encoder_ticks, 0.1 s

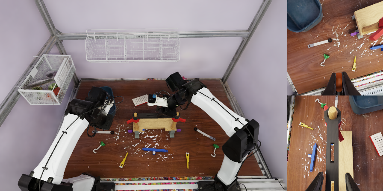R joints 33 104 104 -69 -29 -52, 304 -16 223, 1 57 -82, 100 0 1, 34. L joints -16 72 79 -79 0 2, 242 236 228, 29 -10 -95, -31 -95 1, 12. Camera -121 63 886, 63 -1 -78, -1 -100 0
2421,3231,3229,1268,1718,1452,34,1869,2866,2951,1151,2052,2070,12

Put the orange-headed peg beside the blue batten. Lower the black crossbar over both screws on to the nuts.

2376,3226,3295,1198,1721,1518,35,1766,2968,3118,1052,2039,2032,0
